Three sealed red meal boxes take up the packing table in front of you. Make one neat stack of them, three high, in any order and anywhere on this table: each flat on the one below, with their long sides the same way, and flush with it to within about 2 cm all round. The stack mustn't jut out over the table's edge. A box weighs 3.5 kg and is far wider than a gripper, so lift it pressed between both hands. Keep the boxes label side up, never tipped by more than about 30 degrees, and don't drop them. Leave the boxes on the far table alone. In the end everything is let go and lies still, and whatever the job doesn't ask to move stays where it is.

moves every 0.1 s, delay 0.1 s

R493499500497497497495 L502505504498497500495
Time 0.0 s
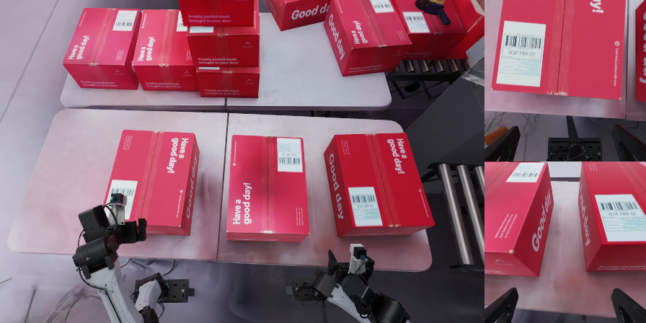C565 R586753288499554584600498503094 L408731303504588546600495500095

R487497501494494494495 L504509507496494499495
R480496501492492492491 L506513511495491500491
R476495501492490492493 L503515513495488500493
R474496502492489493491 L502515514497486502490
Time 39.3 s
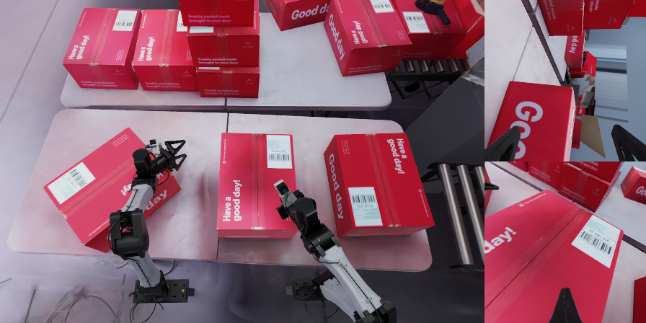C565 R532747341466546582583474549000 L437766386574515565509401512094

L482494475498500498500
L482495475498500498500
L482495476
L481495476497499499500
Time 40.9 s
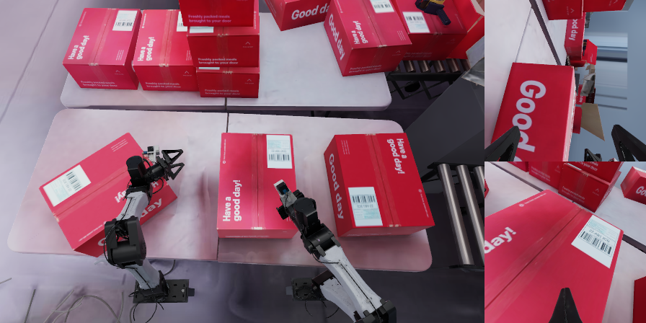C565 R532747341466546582583474549000 L435766376580514559510401510094

hold
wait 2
R495501495501499497500 L505494504
R489501489503497495500 L510489509501498500500
R484500483504498496500 L512482511
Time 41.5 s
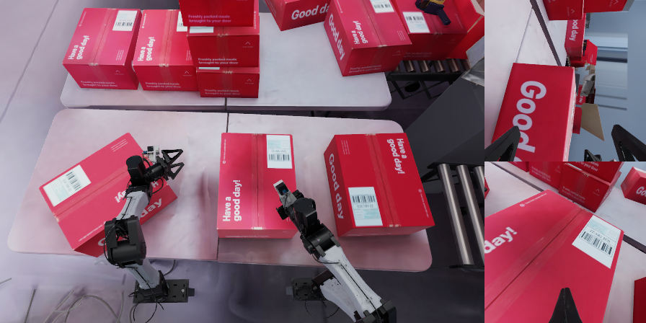C565 R531747340465546582583473550000 L435766376579514559510401511094

R484497480506499498500 L516476511
R484496478505502503500 L517469508502501500500
R484497477504505508500 L518466505503502501500
R484502474500508513500 L518464502503502501500
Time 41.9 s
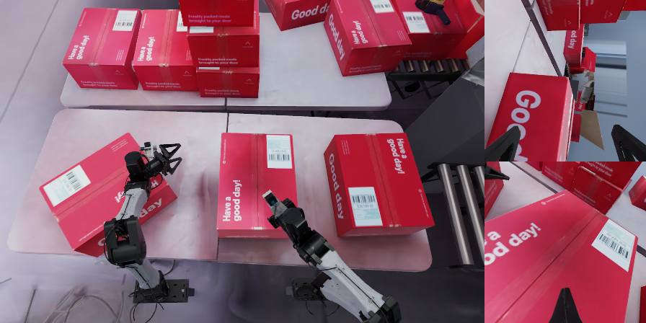C565 R522749332462545581578469554000 L433761381576515563510401511094

R485507473497510516500 L517460501505502502500
R494503483497510514500 L517464498506502502500
R496503483496511516500 L516458500510501503484
R495504479496512518500 L515453501513500505484
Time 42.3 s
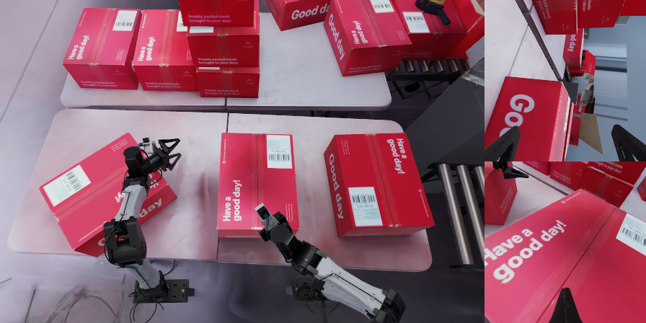C565 R515753322459544580582478553000 L433757383574516565511401512091

R496503482497510515500 L516455501513501505491
R496504479496510517500 L514449503516499507484
R498504478495511519500 L513445505518497508484
R497507469495510522500 L511440508521495509475
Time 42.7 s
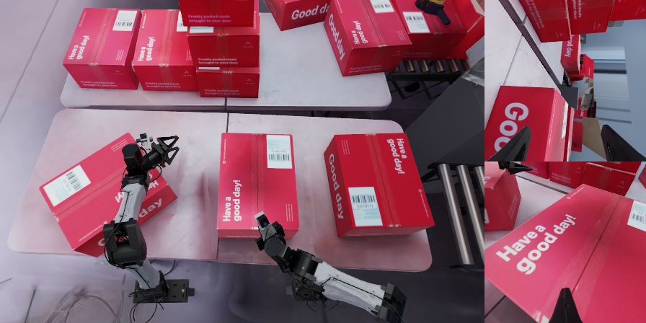C565 R512757314458542580586490550000 L432751386571515569514401507068

R498508467494510523500 L509435509523494510483
R503507471494512524500 L508431507525494510475
R506505473494513525500 L508427506526493511484
R512506480496514522500 L510425504527493510475
